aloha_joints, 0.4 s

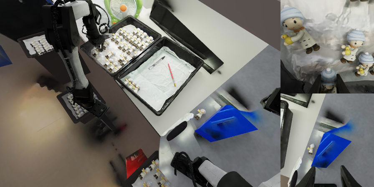R joints -13 77 99 -85 -7 -11, 272 -352 314, 46 1 -89, 0 -100 -1, 43. L joints 29 111 87 -72 4 41, 301 462 86, -6 -12 -99, -20 -97 13, 25. Camera -84 -76 715, 37 23 -90, 53 -85 0
[0.500, 1.939, 1.519, -1.260, 0.074, 0.708, 0.27, -0.231, 1.345, 1.736, -1.490, -0.119, -0.198, 0.45]

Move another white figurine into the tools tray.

[0.514, 1.971, 1.464, -1.167, 0.100, 0.734, 0.00, -0.231, 1.345, 1.736, -1.490, -0.119, -0.198, 0.45]
